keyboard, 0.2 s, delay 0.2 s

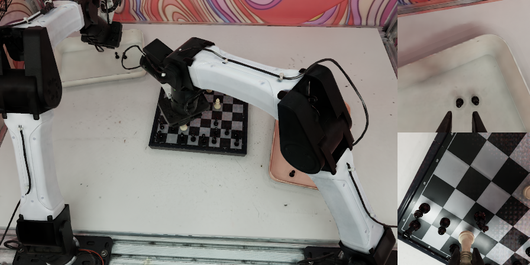R -48 643 437, -9 98 16, 88 0 47, 12. L -259 632 713, 8 84 54, 98 3 -20, 17. Camera 708, -1 85 53, 100 1 0

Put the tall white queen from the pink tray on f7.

R> x7 L> a1 f5 w1 k1 x1
